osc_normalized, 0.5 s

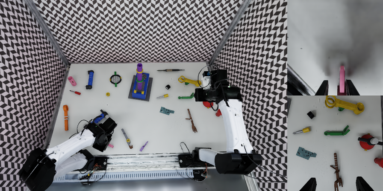R 298 -315 246, 46 0 -89, 1 -100 0, 59. L 101 221 23, -2 3 -100, 90 -43 -3, 28. Camera -92 19 943, 49 -3 -87, -3 -100 2

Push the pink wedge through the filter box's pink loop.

[0.000, 0.000, 0.000, 0.000, 0.000, 0.000, -0.26, 0.001, -0.005, -0.048, -0.004, -0.003, -0.008, 0.43]
